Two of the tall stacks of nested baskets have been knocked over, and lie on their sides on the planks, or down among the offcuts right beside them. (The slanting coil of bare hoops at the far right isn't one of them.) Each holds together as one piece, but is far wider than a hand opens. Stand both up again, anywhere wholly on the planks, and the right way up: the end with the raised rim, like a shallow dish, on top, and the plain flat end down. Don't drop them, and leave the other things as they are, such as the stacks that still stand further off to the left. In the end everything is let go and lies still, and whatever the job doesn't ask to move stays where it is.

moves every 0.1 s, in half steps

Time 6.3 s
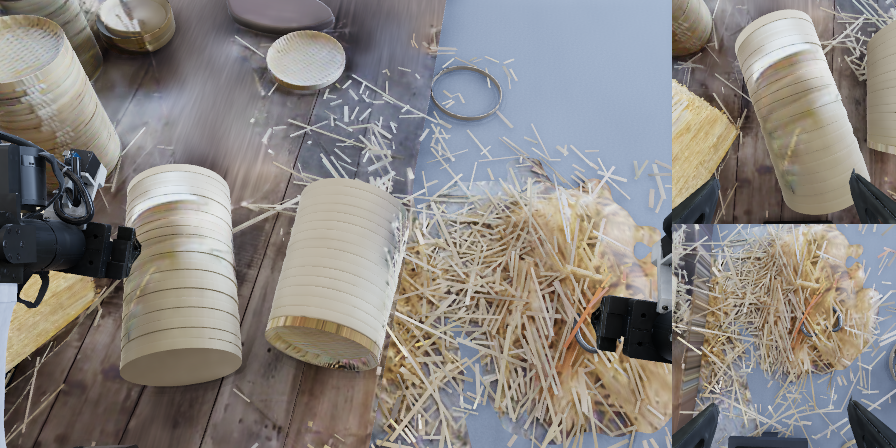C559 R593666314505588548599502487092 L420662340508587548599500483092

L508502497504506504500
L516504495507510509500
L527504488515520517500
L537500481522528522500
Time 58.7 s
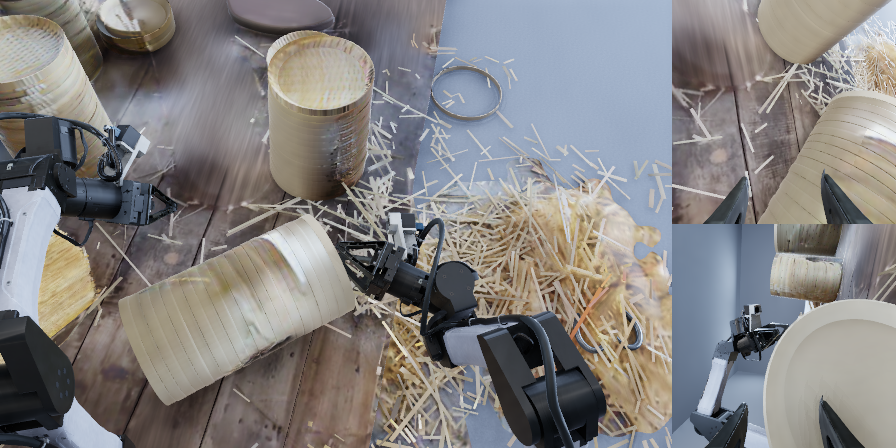C559 R496697357410487541491599512049 L428687372555574538583457464050

R473494508
R468494507
R468494507
R472494506
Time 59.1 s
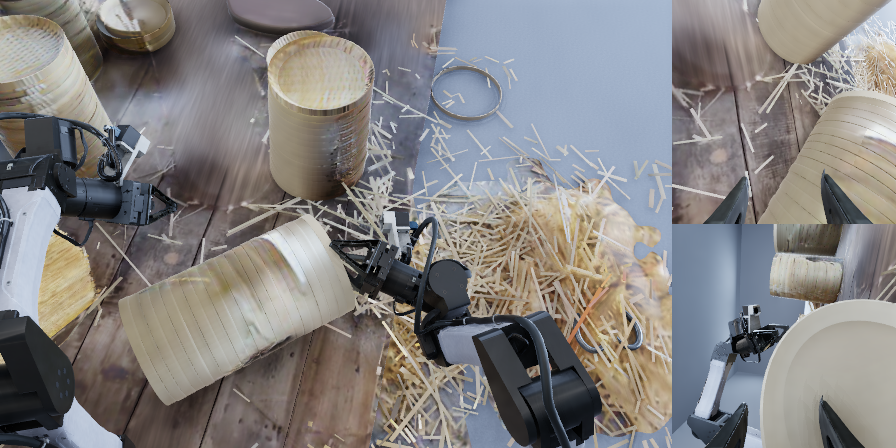C559 R493697358410487541491599512049 L428687372555574538583457464050

R478494506
R482494503
R484496503
R484496503
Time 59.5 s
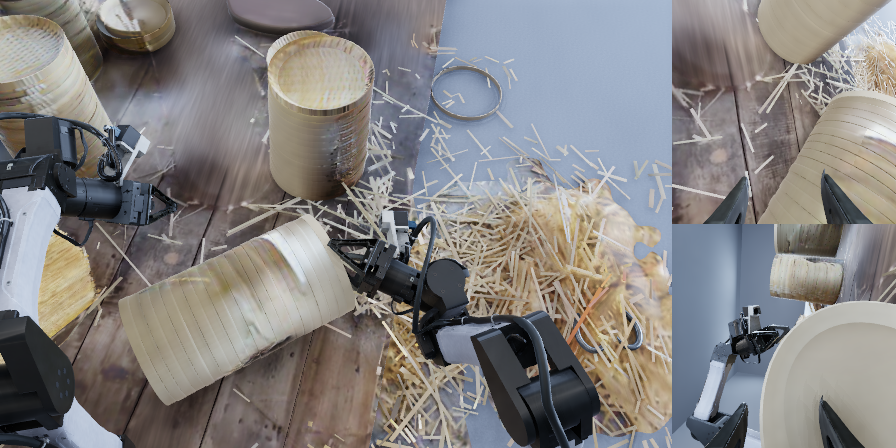C559 R493697358410487542491599512049 L428687372555574538583457464050

R484496503
R484494503
R488496501
R492498501
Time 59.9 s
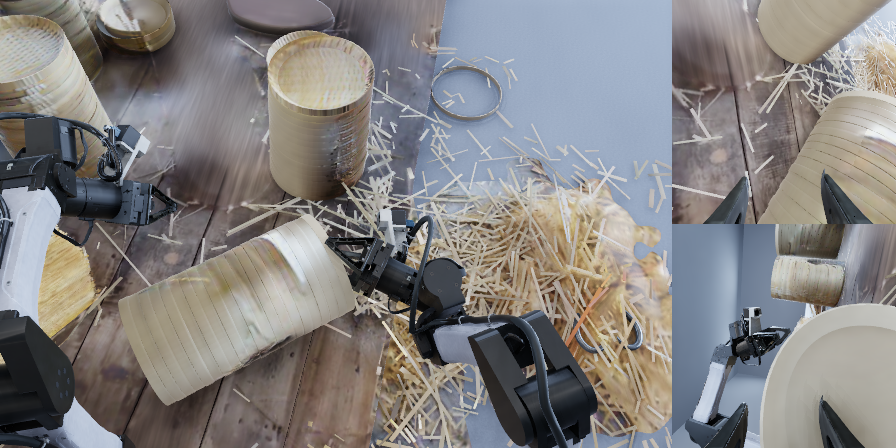C559 R491697359411486543491599513049 L428687372555574538583457464050

R494498498
R494498496
R496500494
R496500494
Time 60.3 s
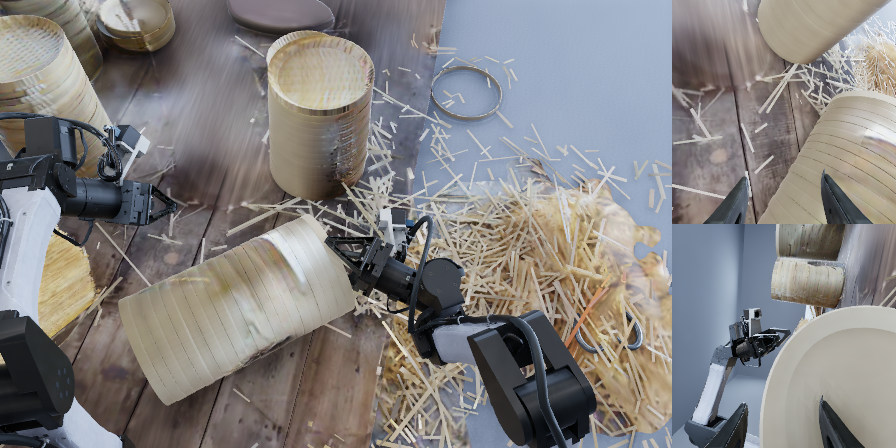C559 R491697359411486543491599513049 L428687372555574538583457464050

R496500494
R496500494
R496500496
R496500496
R498500496
R498500496
R498500496
R498500496
hold
R498500496
hold
R498500496
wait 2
R496500496500500500460
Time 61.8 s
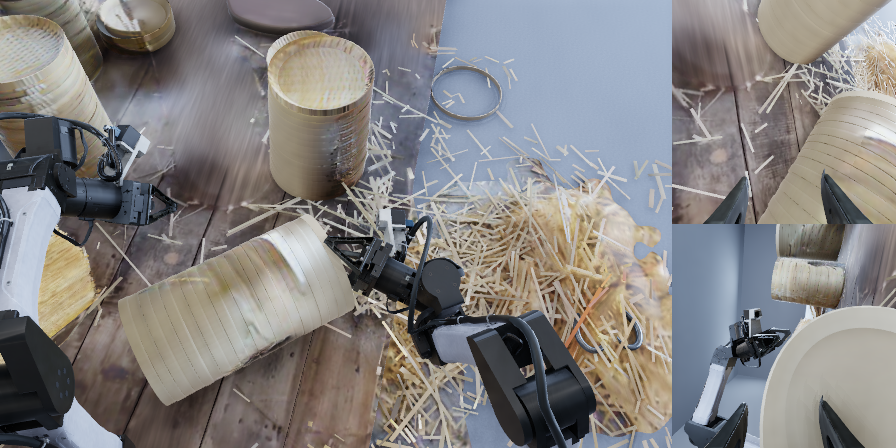C559 R491697359411486543490599513039 L428687372555574538583457464050

R496500496500500500460
R496500498500500498472
R500512498492500499484
R500512498492500499484
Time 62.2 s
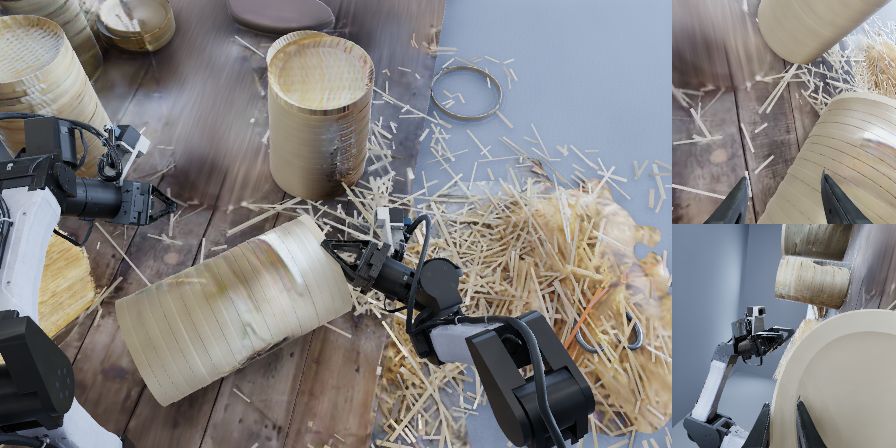C559 R490695359411484542490598517017 L428687372555574538583457464050

R500512498492500499484
R500512498492500499490
R500512498492500499490
R502496496493502493490
R504478494495502488490
R509444489502504480490
R515416487510506473490
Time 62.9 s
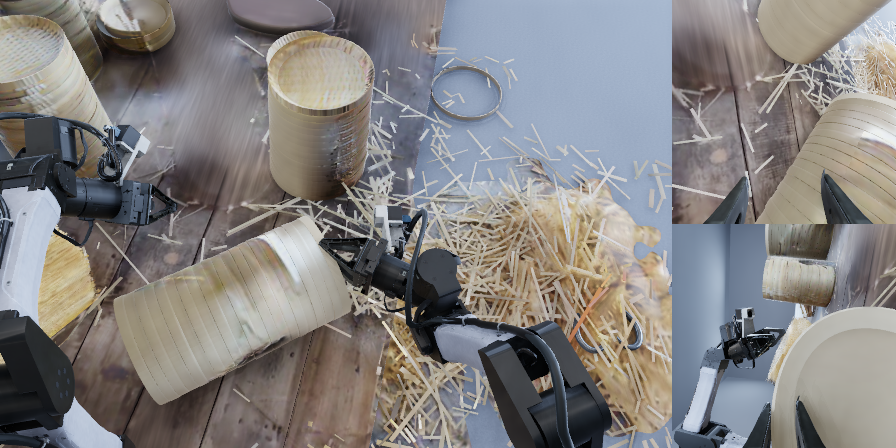C559 R490695359410494544498599510016 L428687372555574538583457464050

R523380482521508466490
R527344484537510465490
R524346496547508480490
R521358510554506496490
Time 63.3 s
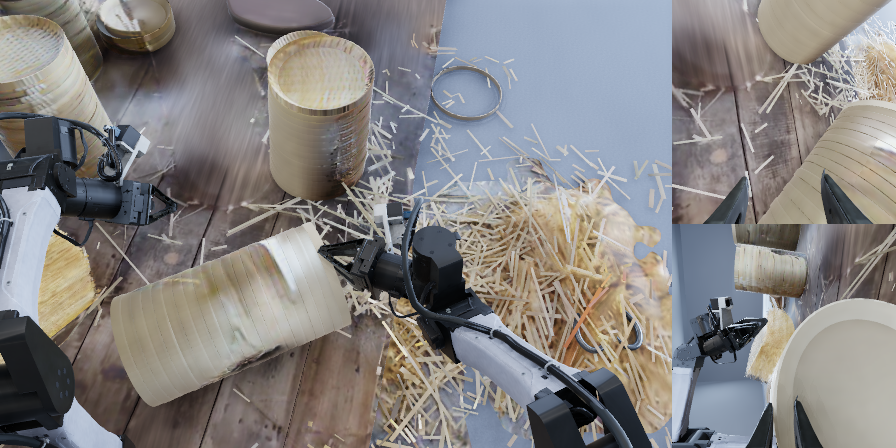C559 R490689352411517542521598504013 L428687372555574538583457464050

R532354518547512490490
R543334517542518477490
R541332517549516484490
R536338525558514497490
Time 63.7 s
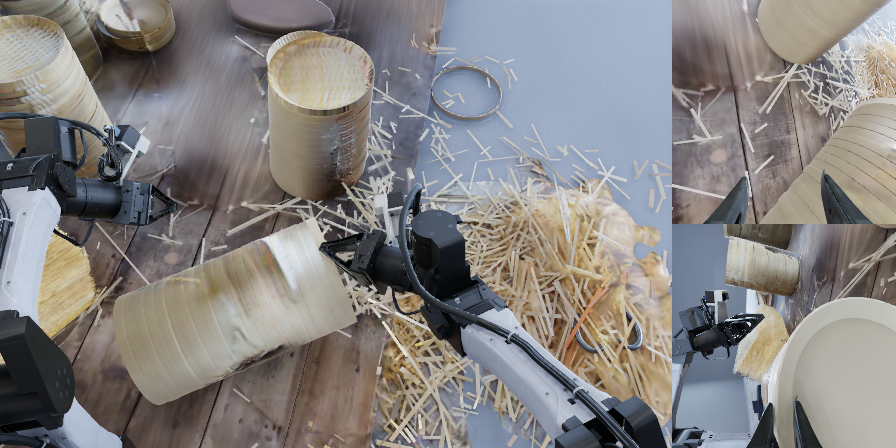C559 R491683351413527542533594508013 L428687372555574538583457464050

R540342523551516490490
R540362521540516493490
R538362521544516498490
R544346519547516490490
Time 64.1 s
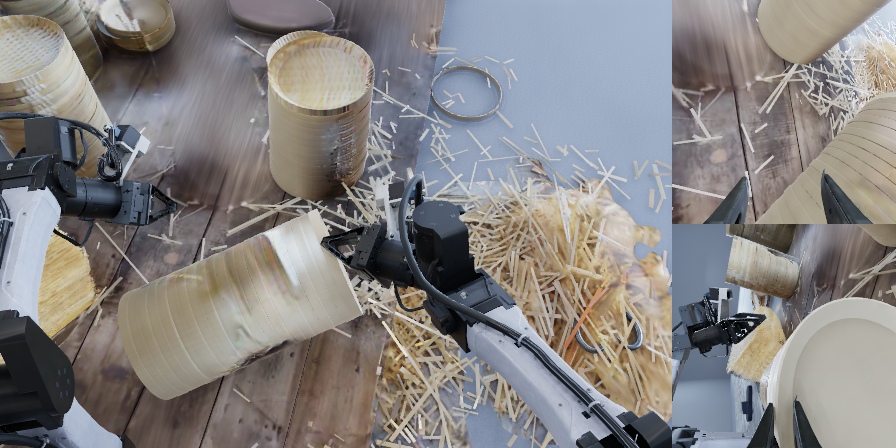C559 R492679350416533543541591510012 L428687372555574538583457464050

R542354519540516493490
R540356521544516498490
R543344517547514490490
R543356515542514493490
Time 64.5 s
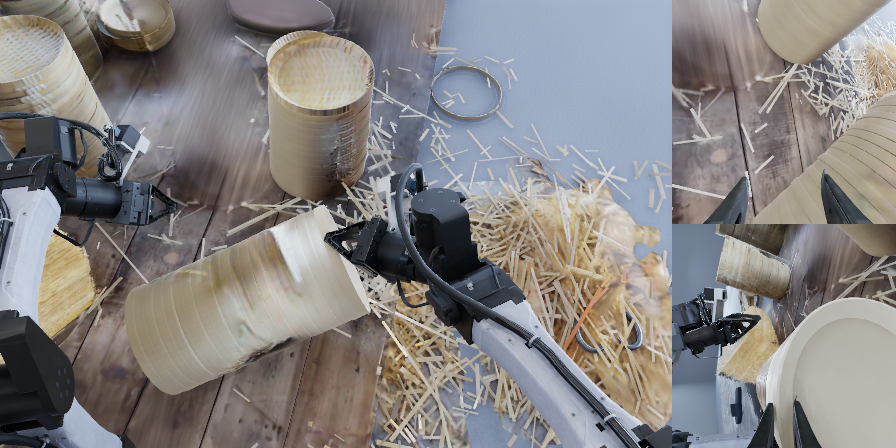C559 R494674350420540545549586511012 L428687372555574538583457464050

R539360517544512498490
R545350512545512490490
R543358511539512491490
R539362515544512498490
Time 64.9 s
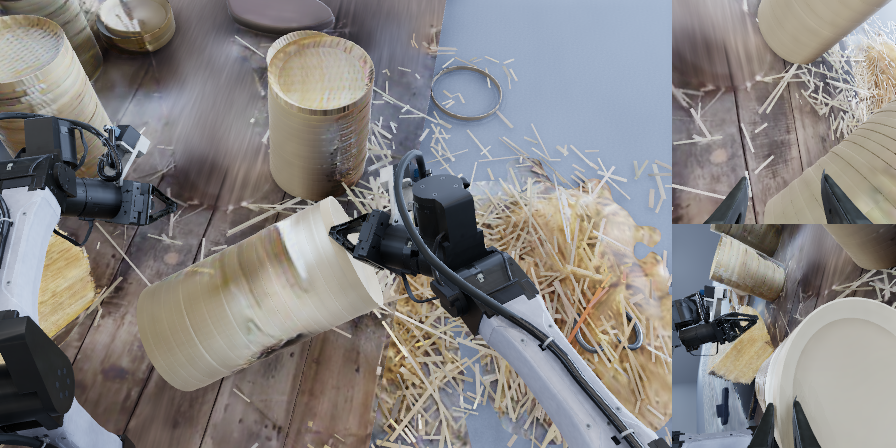C559 R496669349424545546557581515012 L428687372555574538583457464050

R543356511545508490490
R543364507540508493490
R547344506547506484490
R550348502546498478490
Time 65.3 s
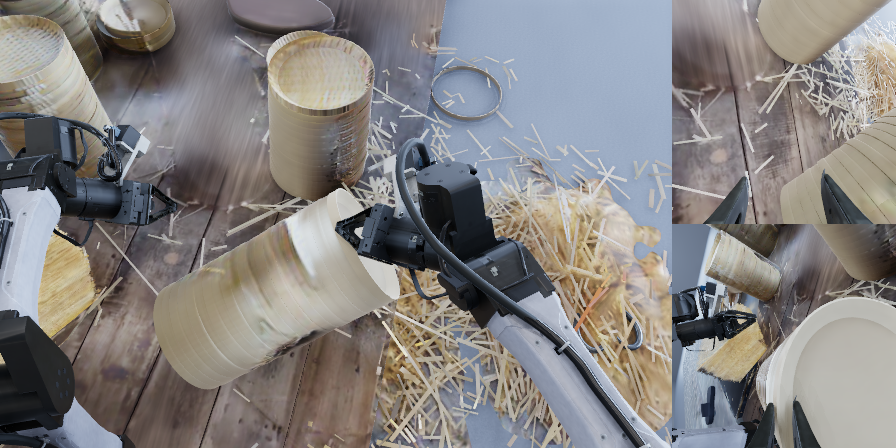C559 R499661347429552547566573519011 L428687372555574538583457464050

R543362507545498484490
R537372511547492484490
R539390509543486481490
R540392503542478479490
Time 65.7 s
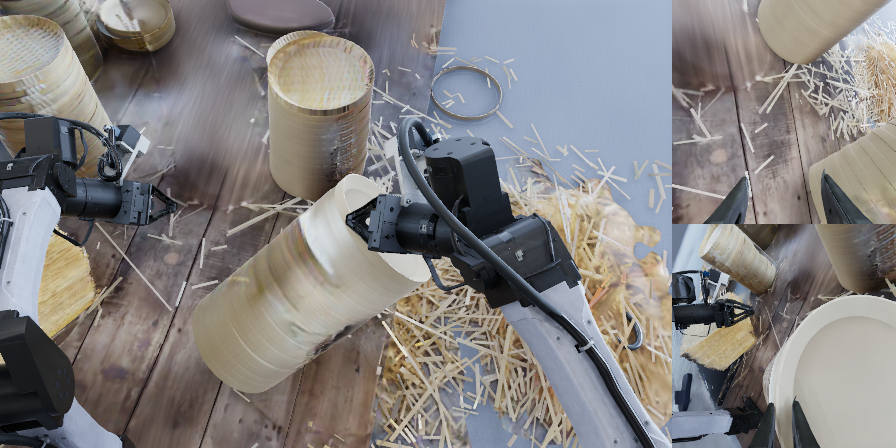C559 R502652344433559545573561530011 L428687372555574538583457464050

R539402505545474482490
R537412505543472487490
R533420511538482497490
R529426514534490503490
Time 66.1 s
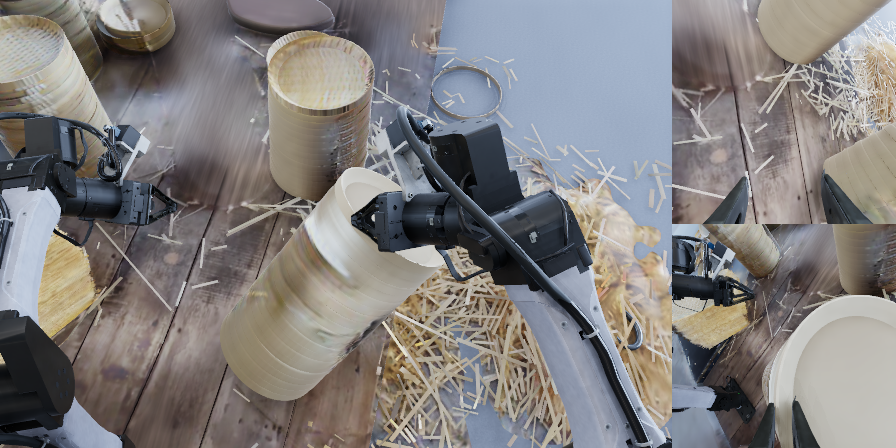C559 R504649343433563539574551545011 L428687372555574538583457464050

R527430516531498508490
R527432516527500508490
R529432516525502510490
R529432516525504510490
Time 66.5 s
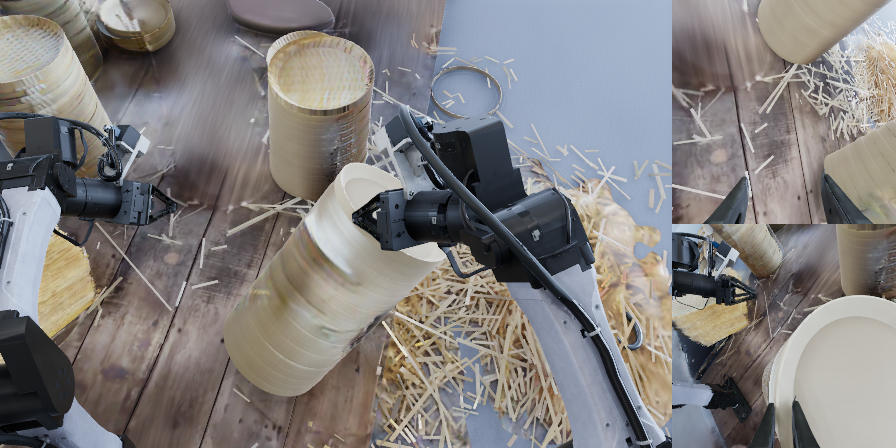C559 R505648344433562540573548548011 L428687372555574538583457464050

R525438510523504510490
R512446499517502509490
R505458486509500507490
R503466482504498506490
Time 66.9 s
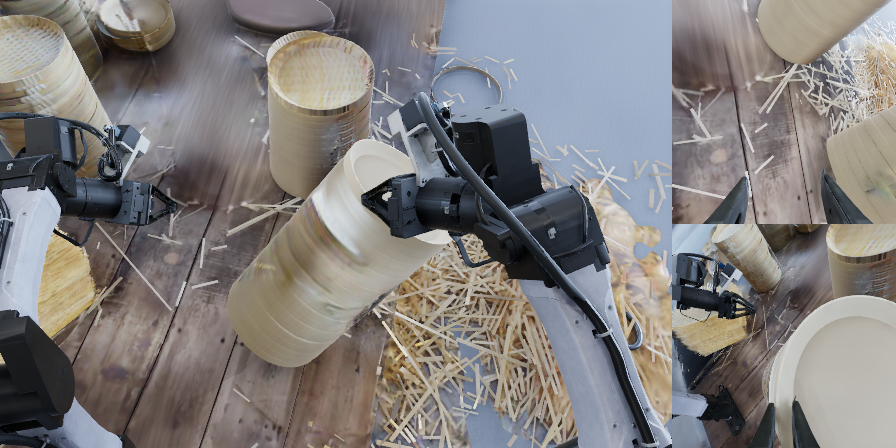C559 R507643347432557546573546550011 L428687372555574538583457464050

R503478482
R501486486
R499492492
hold
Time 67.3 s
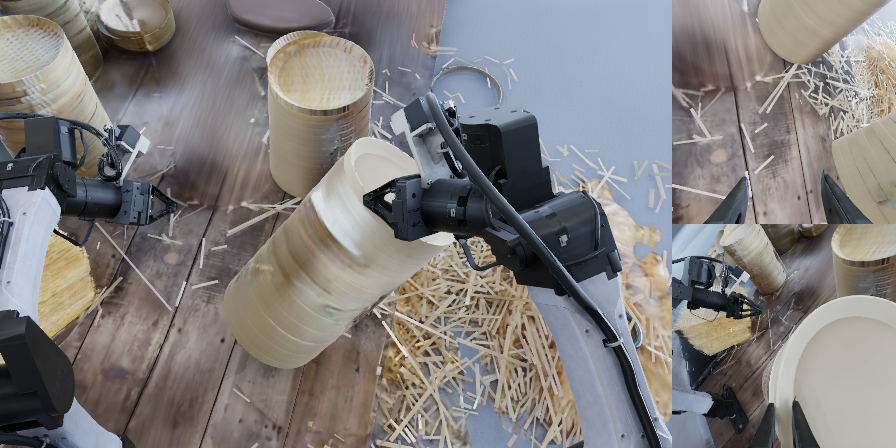C559 R507640345431555546572547552011 L428687372555574538583457464050

hold
R500504502
R500504502
R500504502
R500504504
R500504502
R500504502
R500504502
R500504502
R517512509500494500490
R535520515500488500490
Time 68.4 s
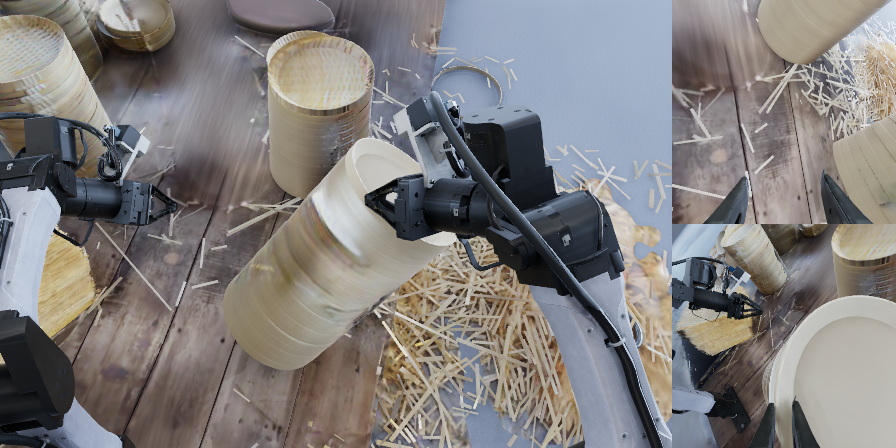C559 R508640345430555546571548552011 L428687372555574538583457464050

R548536520500482500490
R550554518500476496490
R518572501499468492490
R487574483503462490490
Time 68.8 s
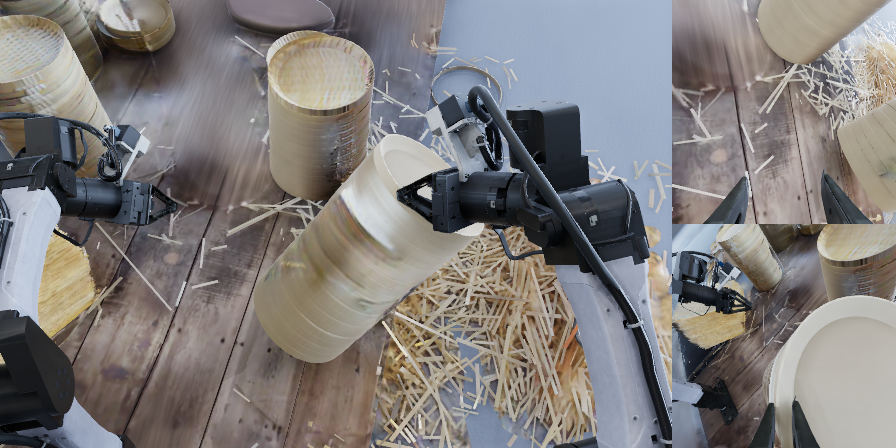C559 R518646349429556542569546556011 L428687372555574538583457464050

R449554462505462486490
R427520446511468485490
R428518448507474483490
R429522445505480482490
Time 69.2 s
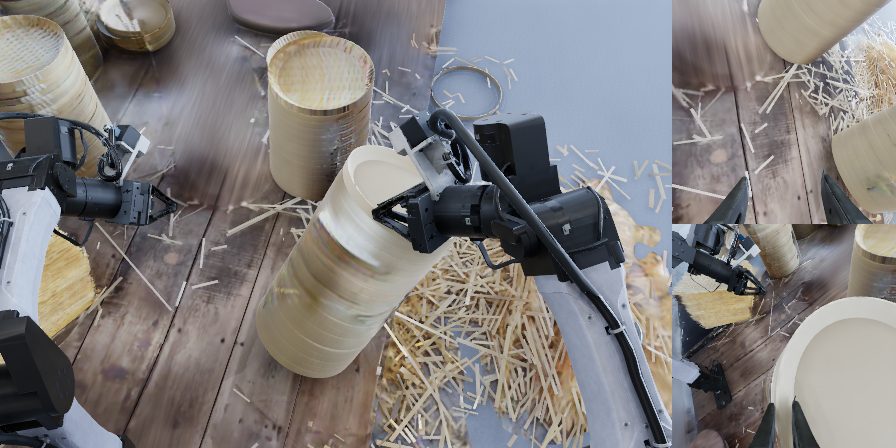C559 R509646343426557536562537569011 L428687372555574538583457464050

R432522447504484480490
R442524454502488480490
R440524449504488480490
R440524447504490478490
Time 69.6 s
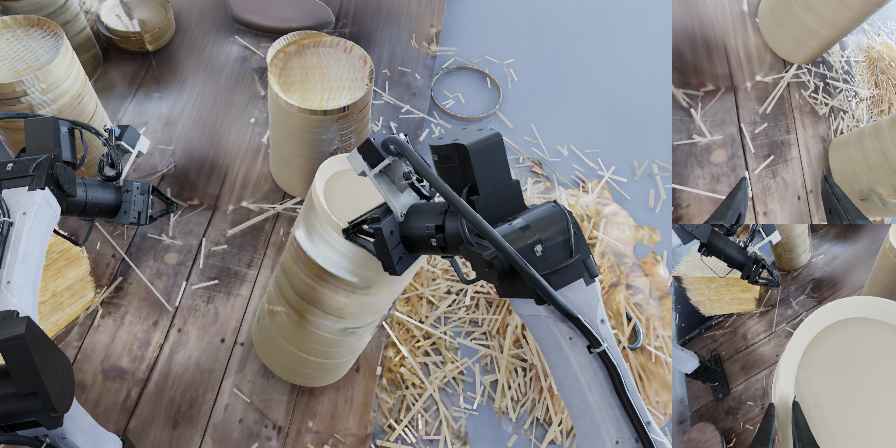C559 R499646336428560534559528575010 L428687372555574538583457464050

R448526452504490480490
R446526448504492480490
R446528446508494477490
R452528452506496479490
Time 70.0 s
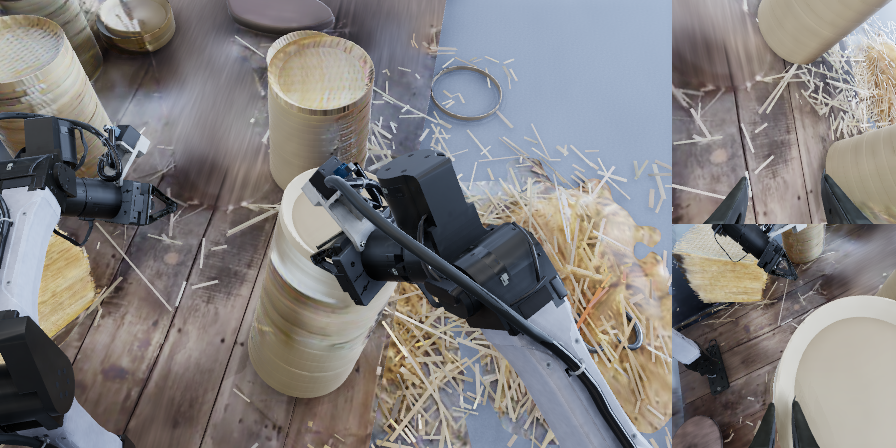C559 R490647328431564533556520580010 L428687372555574538583457464050

R452530448508500479490
R450532448510504477490
R461534459510506477490
R461536463514508475490
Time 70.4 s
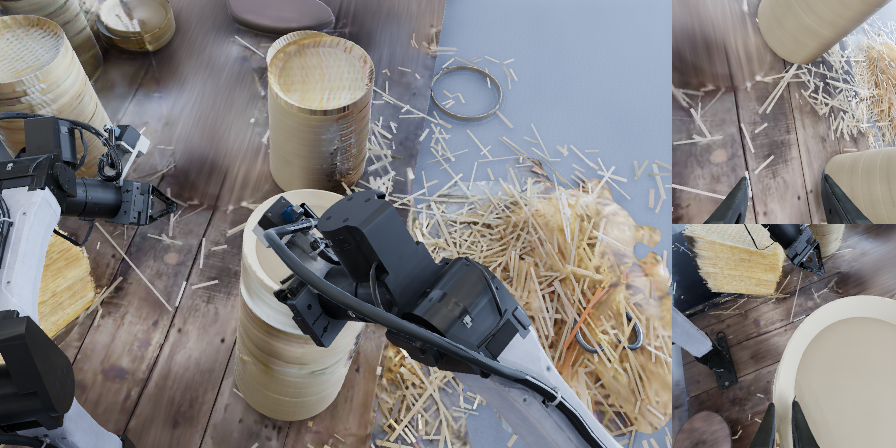C559 R480648317432567532553515583010 L428687372555574538583457464050

R461540469518510472490
R468542478518510472490
R467546483518510472490
R467550491520512472491
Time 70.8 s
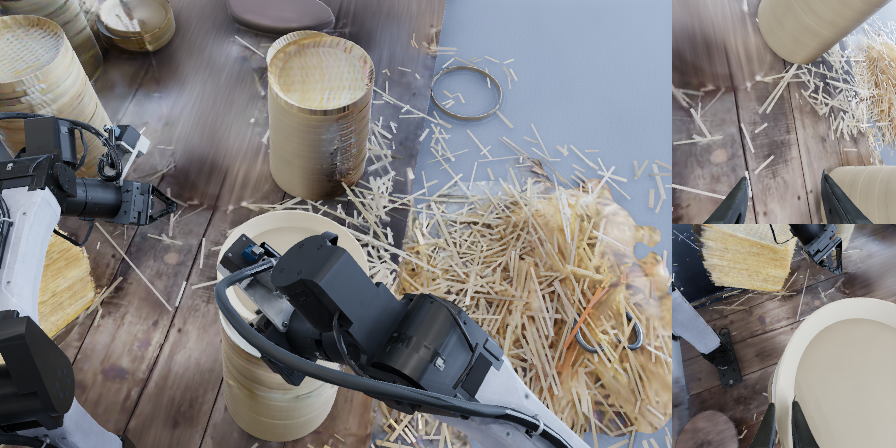C559 R473648308435568534553508584010 L428687372555574538583457464050

R465554493520512470491
R470556500518512472491
R473556510516512473491
R477556514516514475491
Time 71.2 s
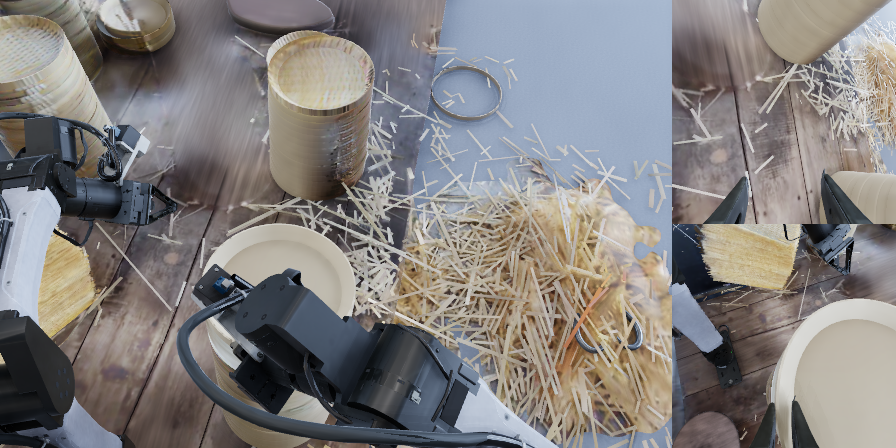C559 R469649303438569537553502585010 L428687372555574538583457464050

R477556514516512475491
R479556516514512475491
R479556518514510475491
R479556518514510475491
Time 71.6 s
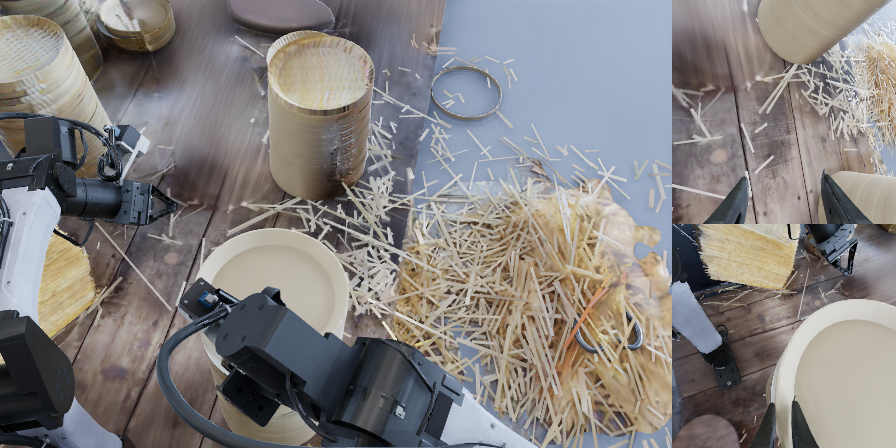C559 R467650301440569540554499584010 L428687372555574538583457464050

R479556516512510475491
R481556516512510475491
R485556519512510475491
R490554521510510477491
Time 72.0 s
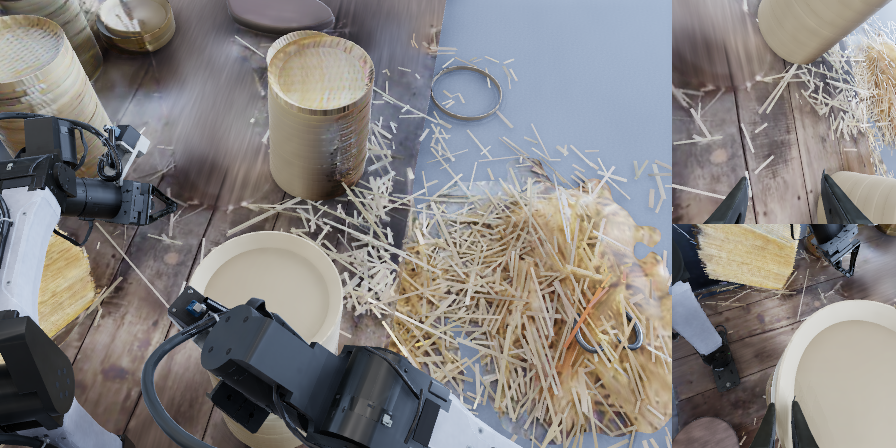C559 R465651300441569541554497584010 L428687372555574538583457464050

R492552523510508477491
R492552523510508477491
R492552523510508477491
R492552523510508477491
R496550522508508477491
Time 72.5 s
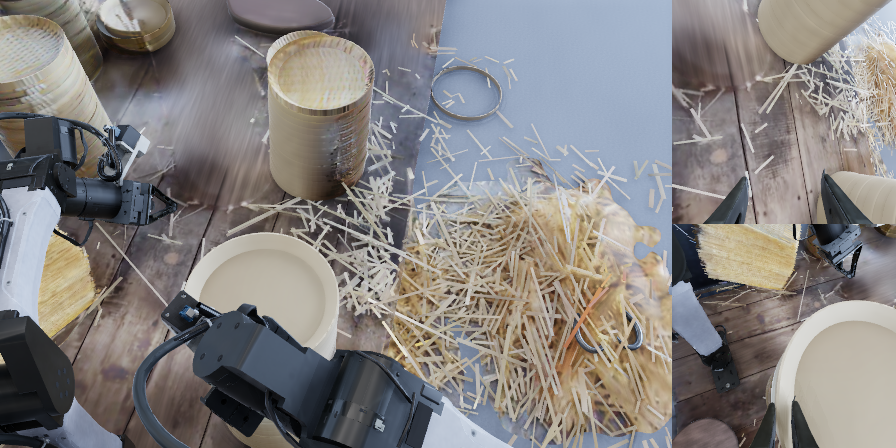C559 R464651300441569542554495584010 L428687372555574538583457464050

R502548526506510479491
R506544524505508482491
R508542525505508484491
R508542525505508484491
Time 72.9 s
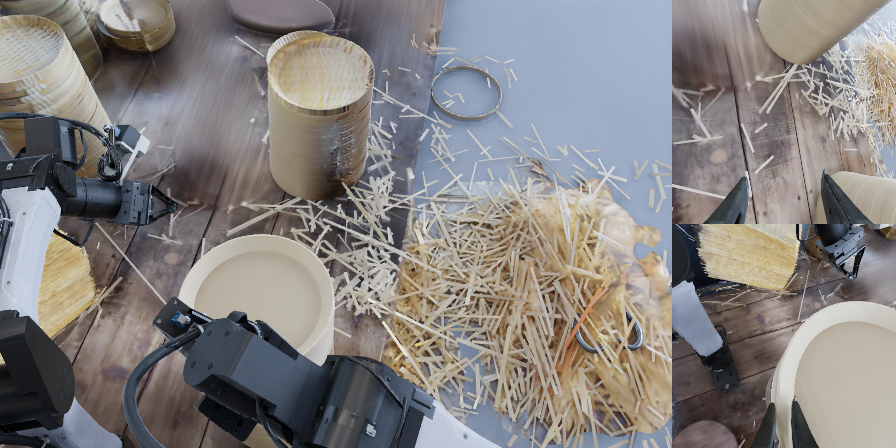C559 R463652299441569543554494584010 L428687372555574538583457464050

R510542525505508482491
R510542523503508484491
R510542523503508484491
R510542521503508484491
R510542521503508484491
R510542521503508482491
